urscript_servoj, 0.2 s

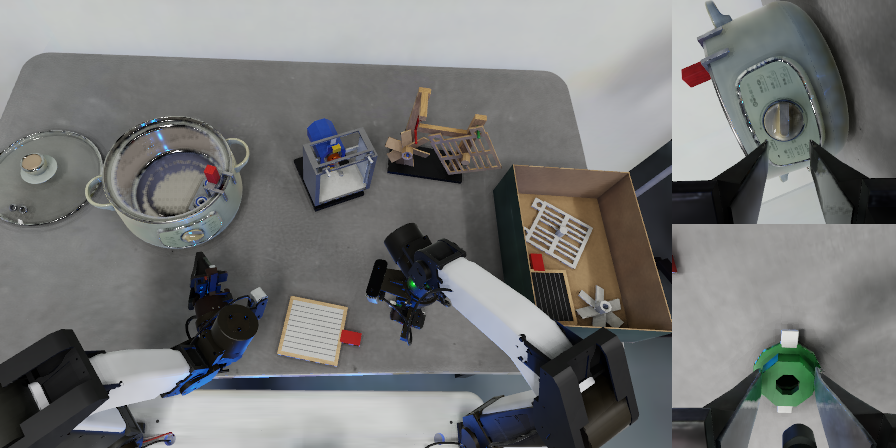R joints 28 90 55 -54 2 -44, 230 -193 26, -2 -2 -100, 94 -33 -1, 36. L joints -52 89 18 42 -71 80, 290 196 92, 92 35 -18, -27 23 -93, 29. Camera 15 -4 852, 42 -6 -90, -1 -100 6
servoj([0.4888, 1.5669, 0.9556, -0.9469, 0.0302, -0.7666]) # right
rq_move(151) # right
servoj([-0.9100, 1.5549, 0.3141, 0.7375, -1.2411, 1.3894]) # left
rq_move(169) # left

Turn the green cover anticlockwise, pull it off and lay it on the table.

servoj([0.4879, 1.5677, 0.9438, -0.9197, 0.0188, -0.7694]) # right
rq_move(255) # right
rq_move(167) # left
